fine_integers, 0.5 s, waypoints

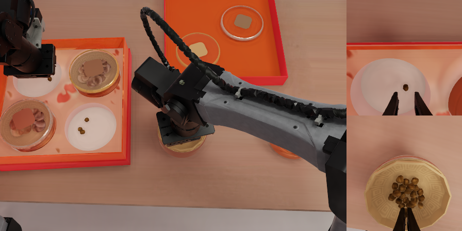R 238 -21 60, 11 2 -99, 23 -97 1, 5. L 390 297 65, 27 1 -96, 3 -100 0, 24. Camera -4 0 725, 39 0 -92, 0 -100 0
23795,-2086,6033,-31109,-3675,-1674,543,39042,29722,6550,-31038,-460,-4273,2400

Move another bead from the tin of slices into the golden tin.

23743,-2177,6714,-31127,-3679,-1648,1796,38900,29736,5299,-31092,-592,-3778,2470
